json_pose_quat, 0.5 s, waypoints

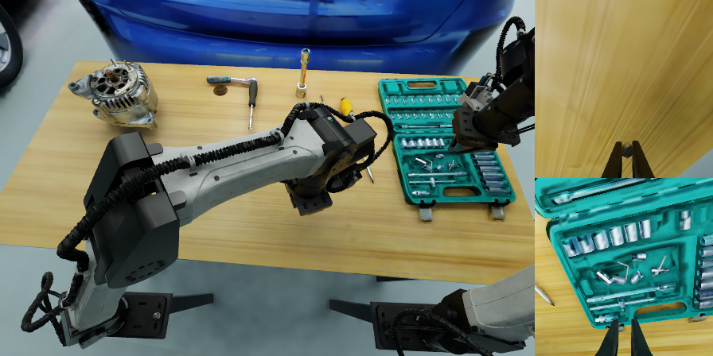R 351 -399 104, 2 -1 -100, -18 -98 1, 12. L 238 -63 52, -1 2 -100, -94 -35 0, 9. Camera 57 -3 575, 41 3 -91, 4 -100 -2
{"right": {"position": [0.351, -0.399, 0.104], "rotation": [0.004, 0.996, -0.088, 0.009], "gripper": 0.012}, "left": {"position": [0.238, -0.063, 0.052], "rotation": [0.005, -0.820, 0.572, 0.011], "gripper": 0.009}}

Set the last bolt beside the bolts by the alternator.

{"right": {"position": [0.320, -0.398, 0.137], "rotation": [0.001, 0.996, -0.085, -0.005], "gripper": 0.011}, "left": {"position": [0.267, 0.027, 0.086], "rotation": [0.018, -0.791, 0.612, -0.009], "gripper": 0.006}}
